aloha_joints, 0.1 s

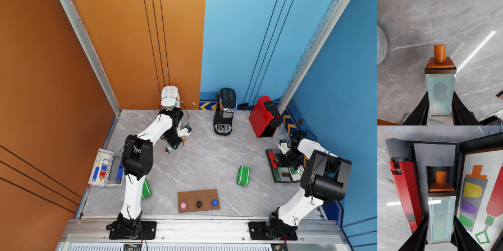R joints -24 102 66 -47 3 -22, 302 -452 37, 8 -10 -99, -3 -99 10, 45. L joints -22 125 109 -72 1 35, 401 148 80, 2 -3 -100, -83 -55 0, 37. Camera -123 59 877, 64 1 -76, 1 -100 0
[-0.376, 2.174, 1.908, -1.261, 0.019, 0.608, 0.39, -0.420, 1.778, 1.147, -0.812, 0.061, -0.391, 0.47]

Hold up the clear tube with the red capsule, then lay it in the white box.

[-0.370, 2.063, 1.861, -1.278, 0.126, 0.705, 0.00, -0.412, 1.759, 1.169, -0.859, 0.072, -0.376, 0.54]
